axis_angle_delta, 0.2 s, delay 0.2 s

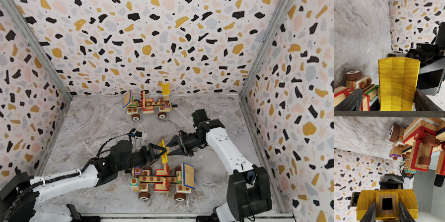R 247 -96 201, -10 85 -51, -96 -21 -17, 31. L 237 -59 191, 38 -85 -35, -6 -40 91, 71. Camera -118 -107 907, 63 2 -77, 0 -100 -3

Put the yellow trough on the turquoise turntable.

right position: 0.0 0.0 0.0; rotation: 0.24 -0.97 0.00 0.1; gripper: 0.0
left position: 0.4 -0.8 1.0; rotation: -0.75 -0.66 -0.05 1.7; gripper: 6.0
